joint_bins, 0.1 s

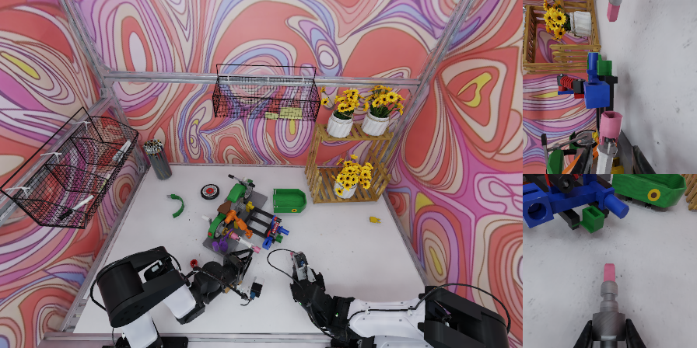R joints 63 73 11 21 42 21, 219 -127 43, 85 19 -50, 30 -94 15, 24. L joints -50 101 12 75 -8 85, 254 40 66, 72 -64 -25, -23 12 -97, 29. Camera -90 15 818, 70 -1 -72, 0 -100 2

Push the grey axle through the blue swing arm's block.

121 125 126 131 115 115 0 128 128 128 128 128 128 86
